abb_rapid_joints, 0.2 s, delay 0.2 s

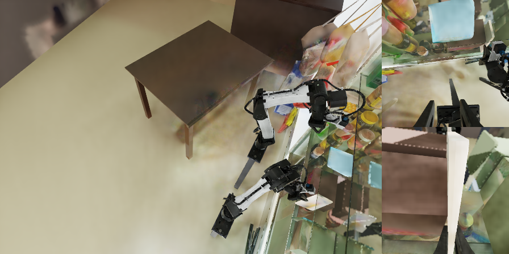R joints 59 129 46 47 50 22, 332 64 90, 93 4 -38, 9 -99 12, 9. L joints 21 64 91 -91 9 21, 199 275 411, 45 0 -89, -4 -100 -2, 32. Camera -51 -518 1315, -27 46 -85, 86 51 0
T_ROB_R: MoveAbsJ [58.6,129.2,46.4,46.8,50.2,21.8], vmax, fine, tool0;
T_ROB_R: g_MoveTo 8.7;
T_ROB_L: MoveAbsJ [20.8,64.5,90.6,-90.9,9.3,20.8], vmax, fine, tool0;
T_ROB_L: g_MoveTo 32.0;

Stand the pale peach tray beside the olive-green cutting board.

T_ROB_R: MoveAbsJ [58.9,129.3,46.0,46.9,50.7,21.9], vmax, fine, tool0;
T_ROB_R: g_MoveTo 31.9;
T_ROB_L: g_MoveTo 7.2;
